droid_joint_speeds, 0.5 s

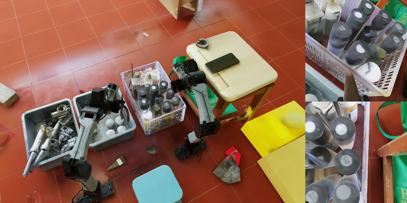R joints -12 76 99 -83 -7 -12, 278 -352 320, 51 1 -86, 1 -100 -1, 95. L joints -35 93 97 -45 28 -1, 317 -11 316, 28 -76 -58, -79 -52 31, 20. Camera -330 119 1330, 48 -24 -84, -44 -90 0

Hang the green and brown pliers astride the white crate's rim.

[0.00, 0.00, 0.00, 0.00, 0.00, 0.00, 0.00, -0.22, 0.14, 0.07, 0.16, 0.03, 0.12, 0.91]
